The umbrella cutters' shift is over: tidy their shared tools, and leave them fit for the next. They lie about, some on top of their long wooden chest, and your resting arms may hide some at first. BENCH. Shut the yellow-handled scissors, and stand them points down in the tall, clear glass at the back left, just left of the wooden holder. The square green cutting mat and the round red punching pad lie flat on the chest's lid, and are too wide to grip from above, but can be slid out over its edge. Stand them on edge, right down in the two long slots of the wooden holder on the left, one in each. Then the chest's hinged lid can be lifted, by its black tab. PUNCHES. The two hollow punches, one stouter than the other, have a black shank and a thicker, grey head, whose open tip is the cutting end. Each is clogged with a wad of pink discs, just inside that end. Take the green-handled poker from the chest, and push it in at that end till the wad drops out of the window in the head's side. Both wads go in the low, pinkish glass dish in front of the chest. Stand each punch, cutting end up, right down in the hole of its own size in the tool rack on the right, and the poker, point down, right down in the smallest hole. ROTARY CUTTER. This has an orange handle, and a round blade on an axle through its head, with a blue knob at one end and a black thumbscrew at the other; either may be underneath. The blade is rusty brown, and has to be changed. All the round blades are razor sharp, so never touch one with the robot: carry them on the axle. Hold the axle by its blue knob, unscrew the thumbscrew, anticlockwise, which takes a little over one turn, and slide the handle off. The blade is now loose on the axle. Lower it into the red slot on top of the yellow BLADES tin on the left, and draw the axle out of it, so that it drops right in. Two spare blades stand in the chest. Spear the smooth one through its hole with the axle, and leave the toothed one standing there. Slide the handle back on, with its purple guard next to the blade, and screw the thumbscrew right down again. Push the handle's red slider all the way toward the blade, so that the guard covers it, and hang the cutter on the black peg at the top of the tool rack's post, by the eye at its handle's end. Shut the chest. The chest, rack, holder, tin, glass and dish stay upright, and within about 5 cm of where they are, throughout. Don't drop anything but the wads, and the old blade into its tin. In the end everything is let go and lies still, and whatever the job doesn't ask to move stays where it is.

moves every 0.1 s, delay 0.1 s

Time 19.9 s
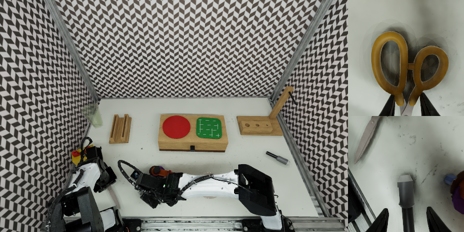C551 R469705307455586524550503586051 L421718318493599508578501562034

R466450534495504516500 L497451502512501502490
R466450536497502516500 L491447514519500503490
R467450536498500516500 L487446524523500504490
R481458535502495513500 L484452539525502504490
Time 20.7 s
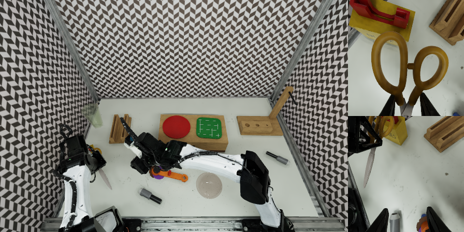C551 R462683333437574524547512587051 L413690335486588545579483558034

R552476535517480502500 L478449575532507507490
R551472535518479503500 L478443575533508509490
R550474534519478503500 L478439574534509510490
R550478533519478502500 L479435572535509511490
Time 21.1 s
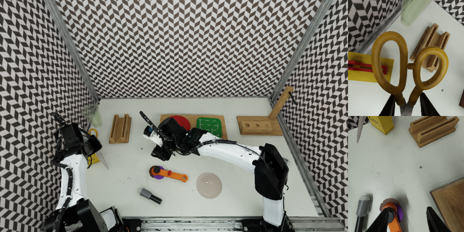C551 R480682345437574524537502593051 L408681353486576563583474550034

R551482531518477501500 L479431569536510512490
R549482529517477503500 L481426567537511513490
R548481527516477504500 L482421565538511514490
R544486524510477507500 L482417561539511517490
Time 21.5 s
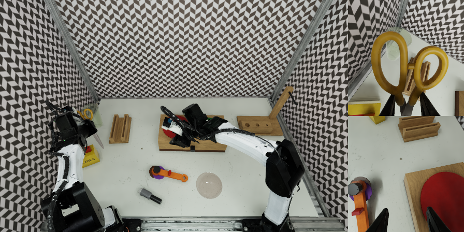C551 R498680360435572524522488597051 L402668371486556582588469536034

R541490522504478510500 L481413558539510520490
R535501526497481514500 L477415553538506524490
R529512533491484516500 L474416550538502527490
R519521534488487516500 L470431545534494529490
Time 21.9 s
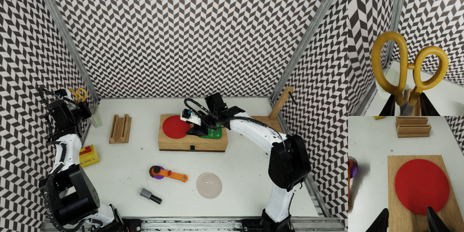C551 R515680372427566518511486598051 L395652389486529595594473522034

R513523530488490515500 L467443542530487529490
R504511517492492512500 L472464538524482526490
R498499508495493510500 L478479536520481523490
R494490499498494508500 L487488528516485518490
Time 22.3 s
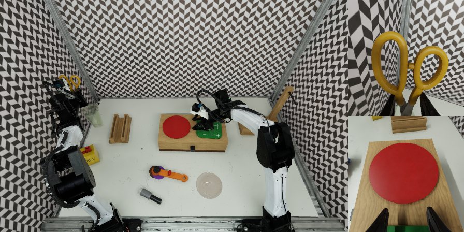C551 R522691385420560507508499600051 L385647405472506596595491529034

R494489497499495507500 L490491521513488514490
R495493495499496505500 L493485509512491511490
R495495496499497504500 L496478504512494509490
R496495497499497504500 L499473501511496507490
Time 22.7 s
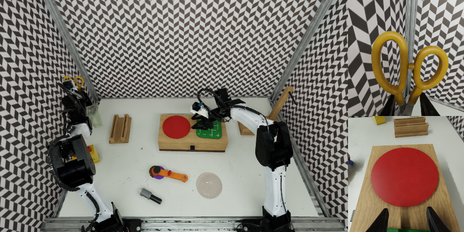C551 R521689385419558505505498600051 L382654410463503593593498537034

R496495497499497504500 L501474500510498506490
R497496497499498503500 L502478500509499505490
R497498499 L503479501508500505490
L503480501508500504490
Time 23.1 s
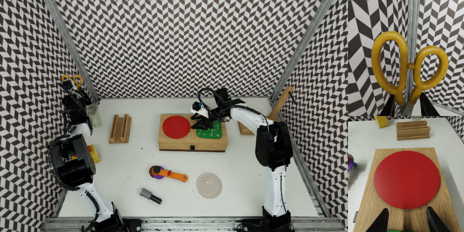C551 R520688384417556503504499600051 L382652410461500592592499539034

L503481501508500504490
L503482501507500504490
L502486501506500503490
L501491500504500502490
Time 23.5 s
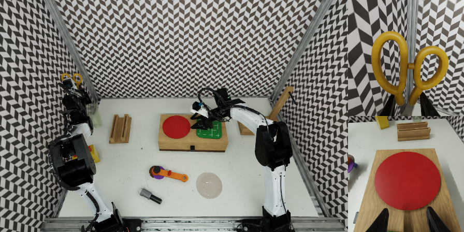C551 R520688384417555503503500600051 L382649410462494592592500539034

L500496500
hold
hold
L500503500
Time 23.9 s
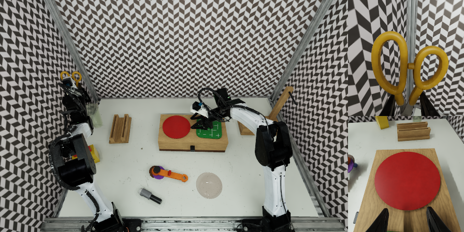C551 R520688384417555503503499600051 L383646410462491592592500539034

L500502500
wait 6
L500499500502500500490
L500496500505500500490
L501501500506500500490
L501506500507500500490
L501517499506500500490
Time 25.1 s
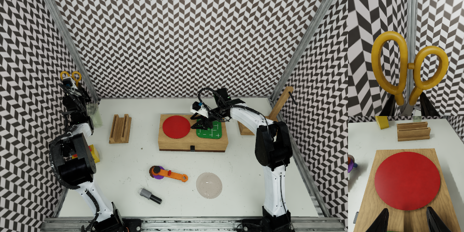C551 R520688384417555503503499600051 L382646411462488592592500539034

L502527498504501499490
L502535497
L502537497
L502537497500500498490
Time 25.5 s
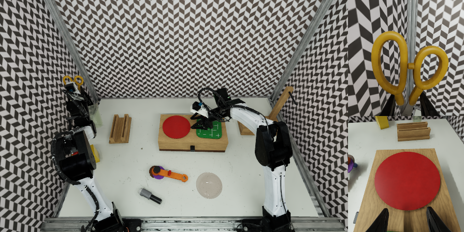C551 R520688384417555503503499600051 L382654411462486591592499539034

L501537497499500498490
L501536497497500497490
L501537498495500497490
L501535500493500496490
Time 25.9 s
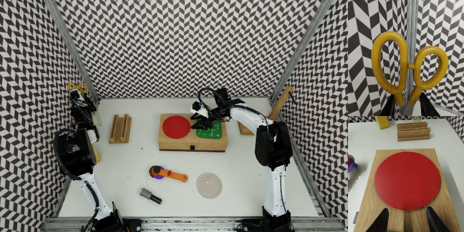C551 R520688384417555503503499600051 L382666411461490592592499539034

L501533501492500496490
L500530502491500496490
L500529502490500495490
L500526503491500496490
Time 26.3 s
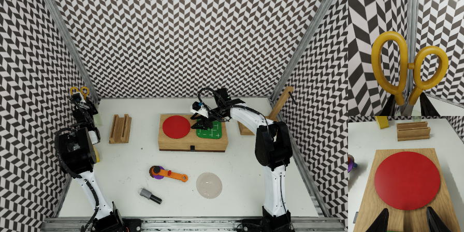C551 R520688384417555503503499600051 L382673412461497592592499539034

L500522504492500496490
L500516504495500497490
L500511503496500498490
L500507502
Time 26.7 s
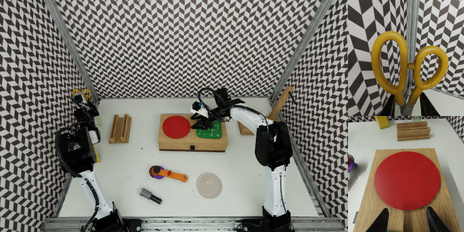C551 R520688384417555503503499600051 L382677413461503592592499539034

L500505501
L500504501
L500504501
L500503501
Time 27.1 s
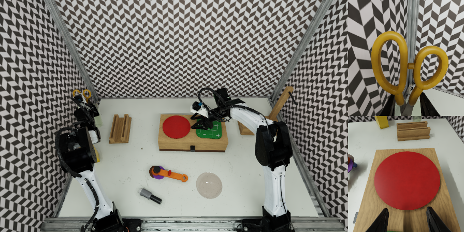C551 R520688384417555503503499600051 L382678413461505592592499539034

L500503500
hold
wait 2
R500502502501500500500 L500501500500500500540
R499505504503500501500 L500500500500500500540
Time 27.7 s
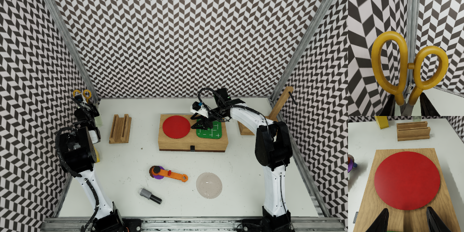C551 R520688384417555503503499600051 L382678413461505592592499539036

R500514503 L500500500500500500540
R501522501501500500500 L500500500501500500518
R501528498 L500500500501500500513
R501527497 L500500500501500500506
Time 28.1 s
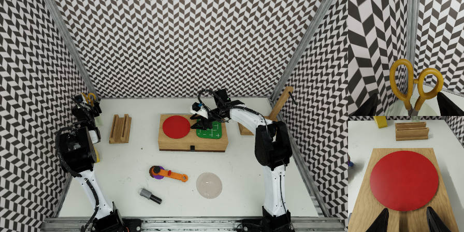C551 R520690385416555505503497600051 L382678413461505592592499539084

R502523497498500499500 L500500500
R502519496 L500500500
R501514497 L502498496
R501515496 L503497493
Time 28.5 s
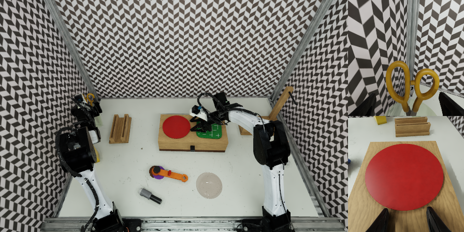C551 R520695385416554504503497600051 L382678413461505592592499539087

R498515496497500498500 L507496484
R496515496497500498500 L510495476
R491514497497501498500 L514499470497501497500
R486514498497502498500 L516495469496502496500
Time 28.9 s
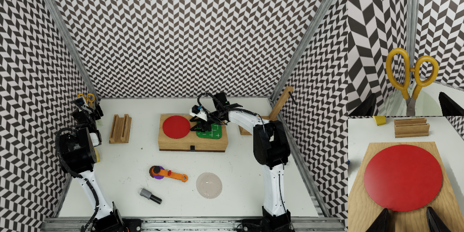C551 R519695385416554505504498600051 L383683409461509592592499539087

R477514497497501498500 L519496472492504490500
R469514496497500498500 L522503474487507485500
R465514495498499497500 L525495481485510479500
R464514494498499497500 L527487484485512475500
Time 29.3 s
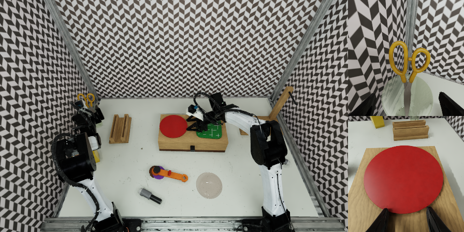C551 R513695386415553505505498600051 L388681402464517592593493537087

R471514494498499497500 L535483486486514471500
R476514495498499497500 L543478488488516469500
R484514495497500497500 L557492481487518466500
R489514495497500497500 L567508473485520463500
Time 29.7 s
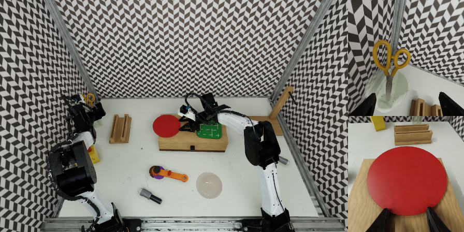C551 R505695386415553504503497600051 L396673400482532593592474527087

R494514494497500497500 L576519468484522461500
R495514494498500497500 L580521466484523460500
R496514494498499497500 L579522464484523460500
R496514494498499497500 L578519464485522460500
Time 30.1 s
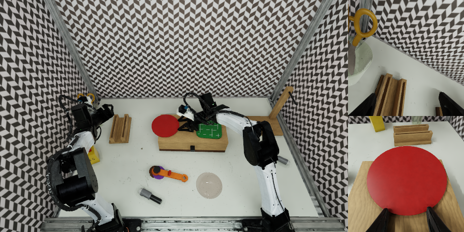C551 R504695386416553504504498600051 L419677394517544588580442514087

R496514494498499497500 L577514464486522460500
R496514494498499497500 L576510464487522461500
R497514494498499498500 L574505466488523461500
R498513495498499498500 L572502468490523461500
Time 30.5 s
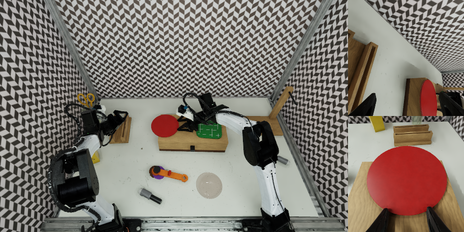C551 R503695386416553505504497600051 L440684386550543575556418511087

R499513495497500498500 L570502469492523463500
R501513495497500497500 L569506469493524465500
R501513494497500497500 L558510470495524470500
R501512495497500497500 L547508472499523474500
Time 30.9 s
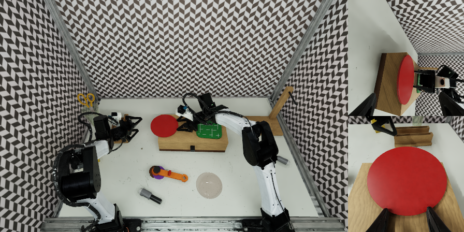C551 R502695386415553504503497600051 L458687380573530561531405510087

R501512495497500497500 L524503480504518480500
R501512496497500498500 L508500486508513485500
R501512496497500498500 L499498491509510489500
R501512495497500498500 L496501491508508491500
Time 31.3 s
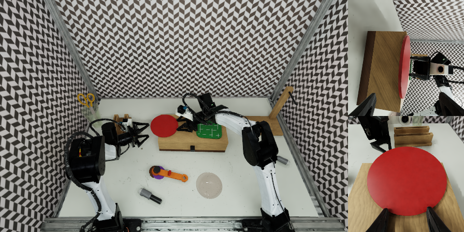C551 R502695386415553504503497600051 L467693377586514549512401507087

R502512495497500497500 L494502492505506494500
R502512496497500497500 L495502492503504496500
R502512496497500497500 L497498492502503498500
R501512495497500497500 L497498493502503499500
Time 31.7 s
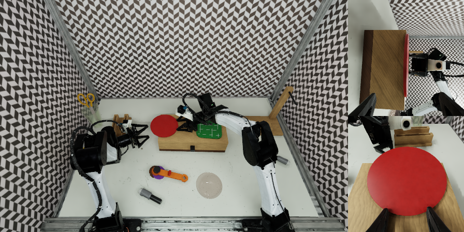C551 R502695386415552504503497600051 L466694376589506546506400501087

R502512496497500497500 L497500493
R502512495497500497500 L497502494
R502512495497500497500 L497502494
R502512495497500497500 L497502494
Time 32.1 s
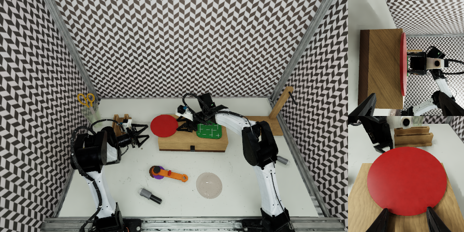C551 R502695386415552504503497600051 L466694376589505545506400500087

R501512495497500497500 L497502495
R502512495497500497500 L499502496
R502512496497500497500 L500502496
R502512495497500497500 L501502497
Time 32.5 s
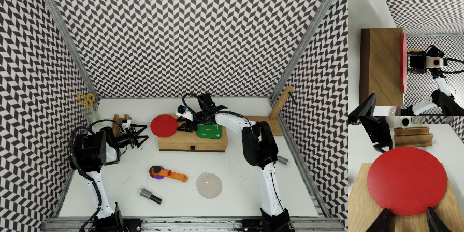C551 R502695386415552504503497600051 L465694375590505544506400500087

R501512495497500497500
R501512495497500497500
R502512496497500497500
R502512496497500497500
R505511494496500497500 L504500505499498500460
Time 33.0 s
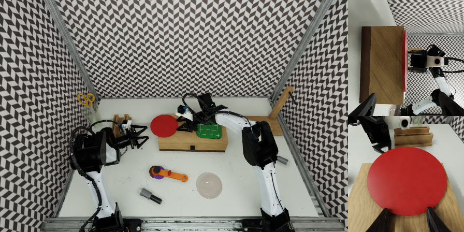C551 R502695386415552504503497600051 L465695375590505544505400501087

R509509493495500496500 L508500510499497499460
R514504491495500496500 L514500515499498499475
R519499490494499496500 L519500518
R524491490495499496500 L521499518
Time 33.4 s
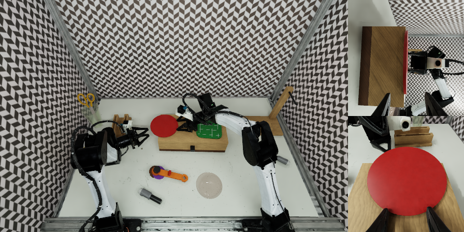C551 R502694386415552504502496600051 L468695376590505544505400503046

R530482490495499496500 L519497516502499500500
R543476491497501496500 L514497513
R554469491498502496500 L510497512503499501500
R569464493501504497500 L506497510
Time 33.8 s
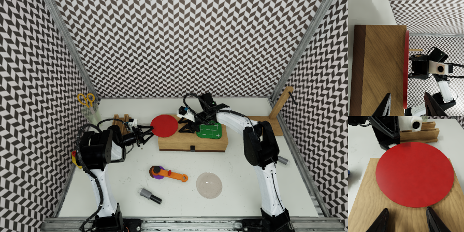C551 R508695382418557499499501600051 L473695378590506543505400503046

R578459495503505498500 L504497509
R579452494505504500500 L503499507
R576447494508502502500 L503499507
R571450491510499505500 L503499507
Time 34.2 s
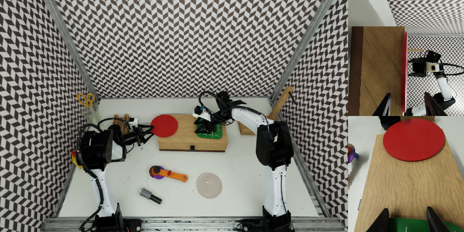C551 R531692381422562501505504600051 L473695379590505543505400502046

R568456488510496508500 L503499507
R565469493507496512500 L502500505
R562480499505497514500 L501501503
R548483506505498513500
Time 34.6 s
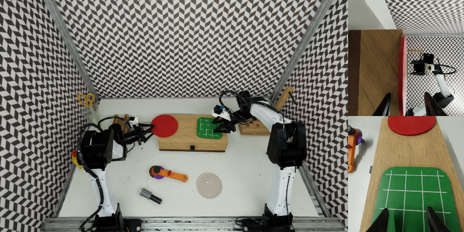C551 R552691380421561501504504600051 L474695380590505544505400501046

R536485508505499512500
R519477505506500510500
R512477503505501506500
R509477503504502505500
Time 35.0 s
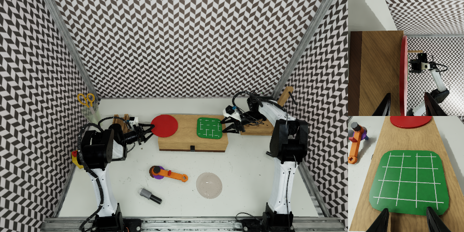C551 R559693381417556499501503600051 L474695381589505544506400501046

R509477504504503505500
R509477505504504505500
R510477505504504505500
R508478505504503505500
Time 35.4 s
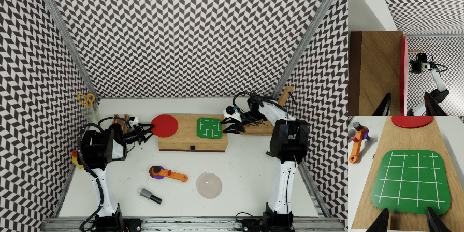C551 R560693381417556499501504600051 L474695381589505544506400501046

R504479504504502504500
R499481503505501503500
R497486501504500502500
R498489500503500501500
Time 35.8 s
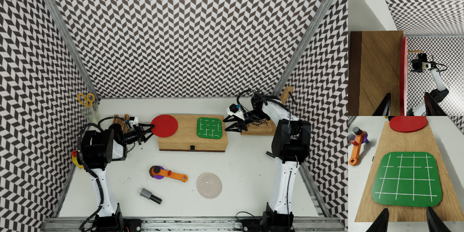C551 R562690382415553502503502600051 L474695381589505544506400501046

R498493500
R499497500
hold
hold
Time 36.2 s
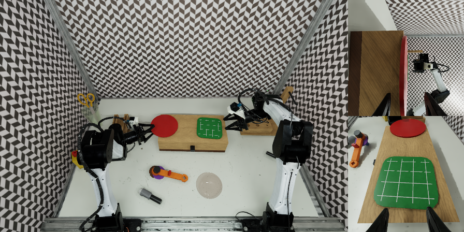C551 R561688382415552503503500600051 L474695381589505544506400501046

hold
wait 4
L500500500499500499460
L500500500500500499460
L500500500500500500474
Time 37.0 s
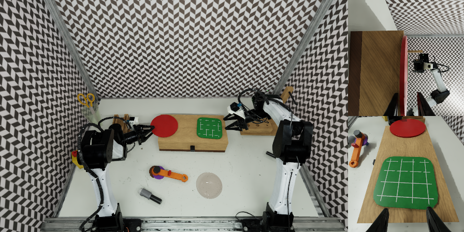C551 R561688382415552503503500600051 L474695381590505544505400502005

L500498500500500500495
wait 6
L498499499499500500496
L496499499497499500496
L493497501495497501496
